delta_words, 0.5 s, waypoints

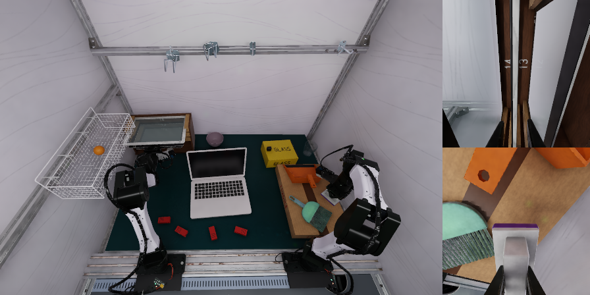R 505 748 375, 13 99 5, 83 -14 54, 20. L -364 737 678, -4 1 100, 0 100 -1, 24. Camera 890, 0 75 66, 100 0 0

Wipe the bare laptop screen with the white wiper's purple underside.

R right 32 down 48 near 6 tipnear 3 cw 3 tipleft 7 close 20 L tipaway 0 close 1
